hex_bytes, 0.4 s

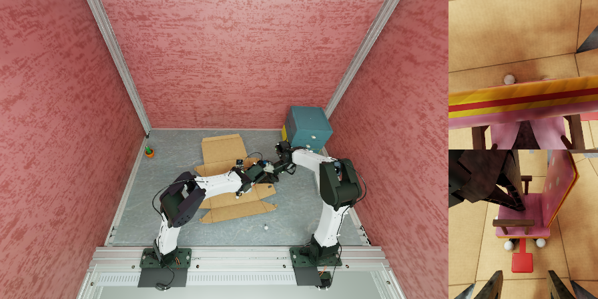R 179 782 462, -77 63 -12, -17 -2 99, 43. L 82 796 435, -2 86 51, 100 1 4, 0. Camera 869, 1 77 64, 100 -2 0

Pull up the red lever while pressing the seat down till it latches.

8068028048027FE80588F7F77FF80E7F67FF7FBFFF
